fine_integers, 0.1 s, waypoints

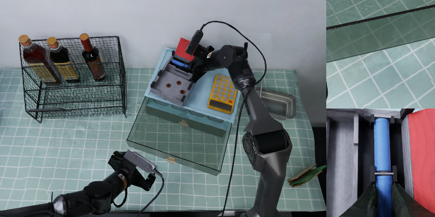R 513 -107 203, 39 42 -82, 86 -48 16, 14. L 176 67 140, 54 -35 -77, -55 -84 0, 99. Camera -1 1 937, 43 -1 -90, 0 -100 1
51254,-10679,20276,-24233,-15144,-8629,1353,17553,6680,13987,26632,-7935,9705,9922

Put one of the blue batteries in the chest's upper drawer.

51126,-10677,21754,-24287,-15024,-8613,846,17525,6688,13939,26612,-8069,9726,9979
